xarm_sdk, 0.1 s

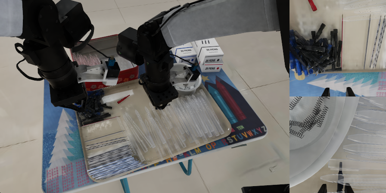R 279 -42 22, 6 -13 -99, -95 -32 -2, 24. L 233 165 89, 3 -12 -99, -96 -27 0, 22. Camera -72 42 491, 63 -7 -78, -7 -100 4
right.set_servo_cartesian([279.5, -41.8, 21.7, -179.1, -8.1, -71.3])
right.set_gripper_position(217)
left.set_servo_cartesian([233.0, 165.3, 89.3, 179.8, -7.4, -74.3])
left.set_gripper_position(200)

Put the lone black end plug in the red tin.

right.set_servo_cartesian([274.9, -44.0, 14.7, -180.4, -7.0, -72.1])
right.set_gripper_position(222)
left.set_servo_cartesian([233.2, 165.4, 89.5, 179.8, -7.4, -74.3])
left.set_gripper_position(198)
